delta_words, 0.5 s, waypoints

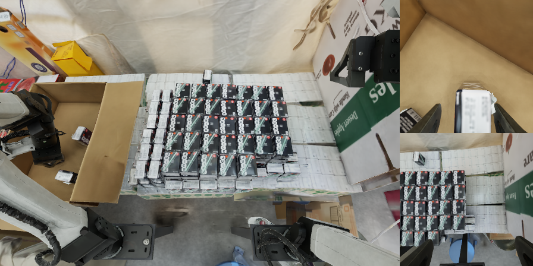R 283 250 230, 1 89 46, 100 0 -3, 94. L -504 587 196, -43 87 -25, -48 2 88, 61. Camera 642, -1 90 43, 100 1 0

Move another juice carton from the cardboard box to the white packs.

R right 0 L left 3 down 1 away 5 tipaway 1 cw 1 open 1
